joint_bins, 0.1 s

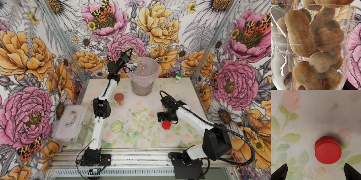R joints 26 85 60 -57 -2 20, 248 -184 94, 11 8 -99, 9 -99 -7, 95. L joints -13 151 150 38 30 114, 630 67 436, 55 -65 53, 77 17 -61, 71. Camera -109 30 909, 62 1 -78, -1 -100 -1

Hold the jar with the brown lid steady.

135 128 125 141 128 128 254 128 127 127 133 137 128 149
